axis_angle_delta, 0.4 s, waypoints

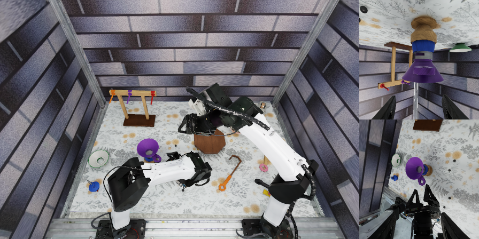R 277 32 335, 22 62 -76, 29 -78 -56, 61. L 246 133 155, 65 59 -48, -68 73 -2, 60. Camera -120 59 893, 63 0 -78, 0 -100 0

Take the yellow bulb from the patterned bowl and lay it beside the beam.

right position: 0.4 -13.4 -1.1; rotation: -0.64 -0.52 0.57 27.4; gripper: 6.2
left position: -0.8 0.2 0.5; rotation: 0.13 0.65 0.75 2.3; gripper: 6.1
